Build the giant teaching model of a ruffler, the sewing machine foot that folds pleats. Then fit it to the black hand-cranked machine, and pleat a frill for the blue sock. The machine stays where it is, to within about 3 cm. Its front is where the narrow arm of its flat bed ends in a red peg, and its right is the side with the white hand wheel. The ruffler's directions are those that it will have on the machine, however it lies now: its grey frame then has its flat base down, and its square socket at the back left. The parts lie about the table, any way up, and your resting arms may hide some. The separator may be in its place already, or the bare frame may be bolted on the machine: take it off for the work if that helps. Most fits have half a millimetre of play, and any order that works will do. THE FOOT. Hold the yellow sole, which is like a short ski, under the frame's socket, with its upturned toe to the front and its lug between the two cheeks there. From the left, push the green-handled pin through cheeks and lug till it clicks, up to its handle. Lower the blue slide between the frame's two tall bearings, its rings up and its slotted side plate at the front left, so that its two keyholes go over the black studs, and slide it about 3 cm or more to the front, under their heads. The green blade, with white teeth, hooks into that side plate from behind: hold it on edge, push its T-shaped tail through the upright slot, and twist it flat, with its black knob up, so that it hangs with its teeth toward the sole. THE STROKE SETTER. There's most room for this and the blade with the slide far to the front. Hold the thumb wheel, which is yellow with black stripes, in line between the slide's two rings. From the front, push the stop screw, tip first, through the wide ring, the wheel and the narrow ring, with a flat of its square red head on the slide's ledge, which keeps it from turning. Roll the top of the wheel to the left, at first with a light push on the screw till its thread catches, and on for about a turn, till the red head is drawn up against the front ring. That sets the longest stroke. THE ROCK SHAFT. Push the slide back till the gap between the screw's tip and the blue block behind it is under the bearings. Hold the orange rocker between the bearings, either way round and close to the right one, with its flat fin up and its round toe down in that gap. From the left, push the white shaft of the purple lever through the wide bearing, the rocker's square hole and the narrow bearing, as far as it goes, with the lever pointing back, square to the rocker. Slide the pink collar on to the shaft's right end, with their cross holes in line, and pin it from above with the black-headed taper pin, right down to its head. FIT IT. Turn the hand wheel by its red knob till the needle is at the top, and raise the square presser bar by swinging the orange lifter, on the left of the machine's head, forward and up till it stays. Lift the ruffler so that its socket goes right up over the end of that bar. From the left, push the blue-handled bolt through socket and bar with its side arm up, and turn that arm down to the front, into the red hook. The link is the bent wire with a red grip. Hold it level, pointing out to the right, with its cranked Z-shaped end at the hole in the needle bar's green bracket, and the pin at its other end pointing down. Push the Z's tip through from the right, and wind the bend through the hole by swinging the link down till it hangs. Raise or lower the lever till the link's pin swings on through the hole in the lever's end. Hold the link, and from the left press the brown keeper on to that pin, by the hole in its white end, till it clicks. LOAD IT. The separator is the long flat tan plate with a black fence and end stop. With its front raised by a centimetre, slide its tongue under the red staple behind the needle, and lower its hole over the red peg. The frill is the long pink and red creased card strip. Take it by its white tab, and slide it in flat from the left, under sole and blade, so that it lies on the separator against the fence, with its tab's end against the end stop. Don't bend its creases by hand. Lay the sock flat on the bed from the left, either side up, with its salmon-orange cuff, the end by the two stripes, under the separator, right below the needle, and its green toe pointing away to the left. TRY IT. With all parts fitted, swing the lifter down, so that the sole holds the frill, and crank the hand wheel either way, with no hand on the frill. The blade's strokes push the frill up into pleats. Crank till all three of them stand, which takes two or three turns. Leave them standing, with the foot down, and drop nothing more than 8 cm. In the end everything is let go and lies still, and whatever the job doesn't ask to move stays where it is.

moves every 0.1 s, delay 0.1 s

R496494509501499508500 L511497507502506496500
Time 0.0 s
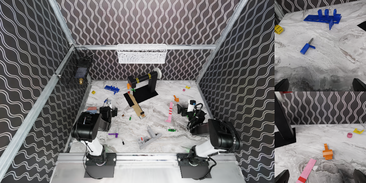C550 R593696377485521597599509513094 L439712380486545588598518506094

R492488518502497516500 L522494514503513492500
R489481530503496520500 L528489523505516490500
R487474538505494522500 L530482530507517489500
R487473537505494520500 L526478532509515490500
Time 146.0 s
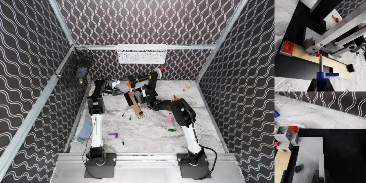C550 R511712413462550578590500543007 L467704411592538506532433433013

R501497500
R500497500
R500498500
R497497500500501499494
R495497499
R494497499500502499494
R493497499
R494497500
R496496501
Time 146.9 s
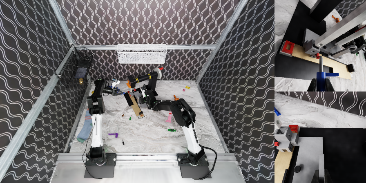C550 R510712412463550578590499544007 L467704411592538506532433433013

R498496503
R499496503
R498497503
R498498502
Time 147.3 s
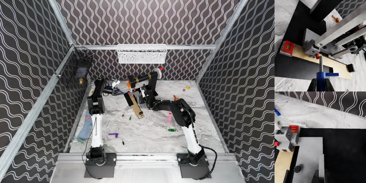C550 R509711412463550578590499543007 L467704411592538506532433433013

hold
R499502499
R500504499
R500503499
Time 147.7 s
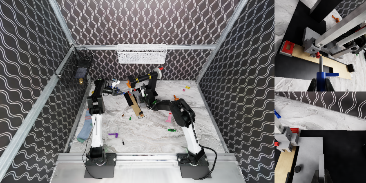C550 R509710412464550579591499542007 L467704411592538506532433433013

R501503500
R501502500
R500502500
R500503500
R500502500
R500500500
R500498499
R500495499
R499493499501500501494
R499493500
R499492500
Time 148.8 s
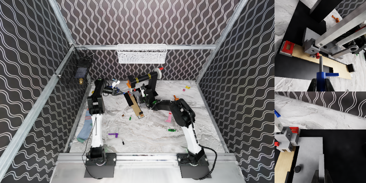C550 R509711412464550579591499542007 L467704411592538506532433433013

R499492500
R499492500
R499492500
R499492500
R499492500
R499492500
R499493500
R500493500
R500493500
R500493500
R500493500
R500494500
R500494500
R500496500
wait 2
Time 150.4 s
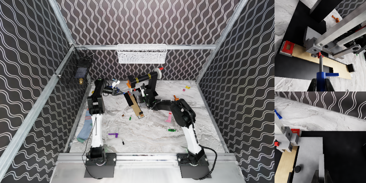C550 R509709412464550579591499542007 L467704411592538506532433433013

hold
R501497501499500500494
R502495501
R501492501500500499494
R500490501
R501490501
R502491502
R502494502
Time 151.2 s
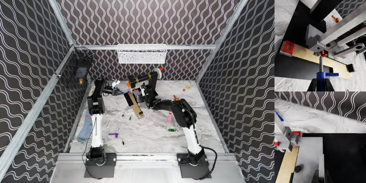C550 R509706412463549579591499542007 L467704411592538506532433433013

R502497502
R502500502
R502501502
R502500502
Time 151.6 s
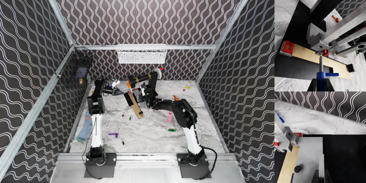C550 R509705412463548579591499542007 L467704411592538506532433433013

R501500502
hold
hold
hold
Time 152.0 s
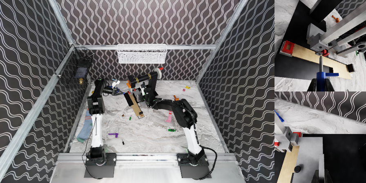C550 R509705412464550579591499542007 L467704411592538506532433433013

hold
hold
R499500500500500501494
R498499499
R498499499
hold
hold
hold
hold
hold
hold
hold
R499501500
R499502500
R501501501501501501494
R503500502
R501499502
R498499501
R497499500
R499498500
hold
hold
R500498501
hold
R500498501
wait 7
R500501501
R500502501
R500504500
R501506500
R501506500
R501506501
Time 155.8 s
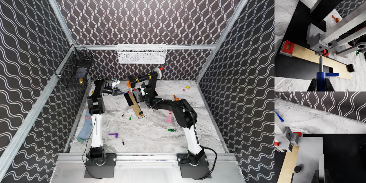C550 R509705412464550579591499542007 L467704411592538506532433433013

R501504501
R501502501
R500501501
R500499501
hold
hold
hold
hold
hold
hold
hold
hold
R500500501
R499501501
R501500502
R503499503
R501499502
R498498499
R498498500
R503498504
R501498502
R499497500
R497497499
R499498501
R500498501
R500497501
R500498501
R500498501
R500498501
R500498501
R500498501
R500498501
R500498501
R500498501
R499498501
R499498501
R499498501
R500500501
R500502501
R501504501
R501506500
R500506500
R500506500
R500505500
R500503500
R499501500
R499499500
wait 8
R498501500
R497501500
R500500502
R503499504
R501499502
R498498498501499501494
R497498499
R496498500
R500498502
R503498504
R503498503
R499498501
R497498499
R497498499
R497497500
R498498500
R499498500
R499498500
R499498500
R498498500
R498498500
R499498500
R499498501
R499498500
R498498500
R498498500
R499498500
R499498500
R499498500 L504500501
R499498501 L506500502
L508501503
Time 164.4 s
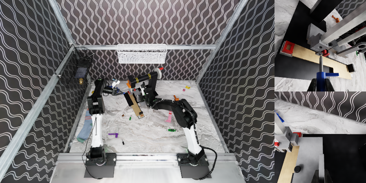C550 R509705412464549579591499542007 L467704411592538506532434432013

R499498501 L509501504499501500490
R499498501 L511501504
R499498501 L510501503
R500498501 L507508499496500499490
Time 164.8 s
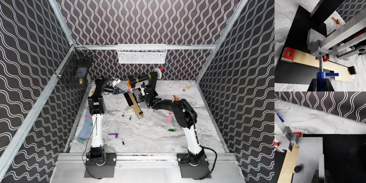C550 R509705412464549579591499542007 L468702413592538507532436430013

R499498501 L504513497494500499490
L502513498495500499490
R499498501 L502510499496500499490
R500498501 L502510499496500499490
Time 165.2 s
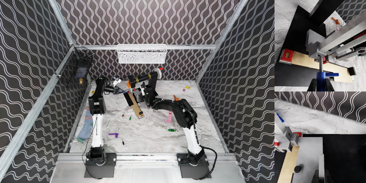C550 R509705412464549579591499542007 L469702413592538507532436430013

L502509498496500499490
R499498500 L501506499
L502501499
L501499500
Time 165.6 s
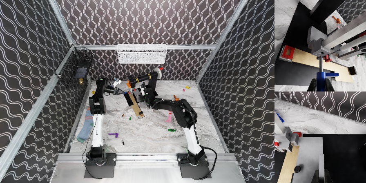C550 R509705412464549579591499542007 L469705413592538506531434432013

R500498501 L501498500
L501498500
hold
R499498500
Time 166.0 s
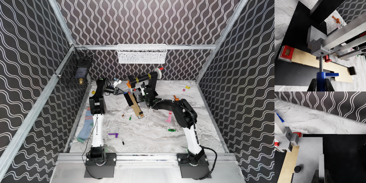C550 R509705412464549579591499542007 L470705413592538505531433432013

hold
R499498501
hold
L502498501
R499498501 L504499502
L507499503
L508499504
L508499504
L507498504
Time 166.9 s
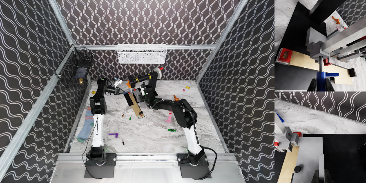C550 R509705412464549579591499542007 L472705414593538505531433433013

L505499503
L503499502
L502499501
L502499501
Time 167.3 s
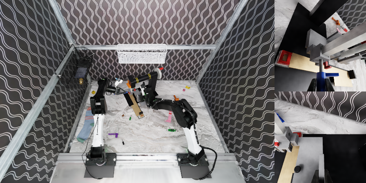C550 R509705412464549579591499542007 L473705414593537505531432433013

L502499501
L502500501
L502499501
L502500501
L502499501
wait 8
L504500501
L506499502501500500490
L508499503
L511499504503500500490
L513498505503501500490
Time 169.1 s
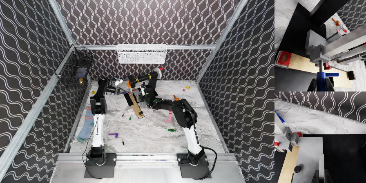C550 R509705412463549579591500542007 L473704414593537506531431434013

L514499505504501500490
L514498505503501500490
L508498503
L504498500
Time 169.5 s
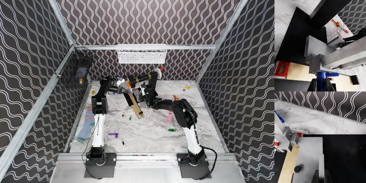C550 R509705412463549579591500542007 L477704416593537506531434431013

L504498500
L504498500
L503498500
L503499500
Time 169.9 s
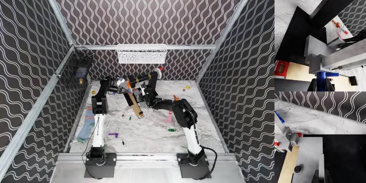C550 R509705412463549579591500542007 L477704416593536506531432433013

L504499500
L504498500
L503499500
L503499500
L503499500
L503499500
L503499500
L503499500
L503499500
L503499500
L500499502502500501490
L497500504503498502490
L497499502502498502514
L496498500501498502507
L497492512507496499505
